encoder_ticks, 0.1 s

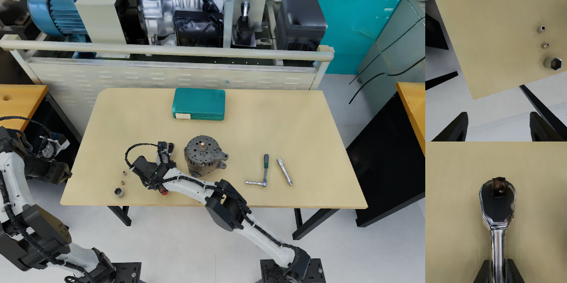R joints 59 154 135 -45 43 49, 409 137 29, 75 -8 -66, -5 -100 7, 17. L joints 36 92 89 -76 16 54, 290 460 195, 31 -12 -94, -35 -94 0, 60. Camera -99 -23 948, 56 -2 -83, -2 -100 1
2715,3801,3581,1539,2538,2610,17,2456,3095,3057,1188,2235,2667,60

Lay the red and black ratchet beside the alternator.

2707,3787,3548,1605,2480,2582,0,2456,3095,3057,1188,2235,2667,60
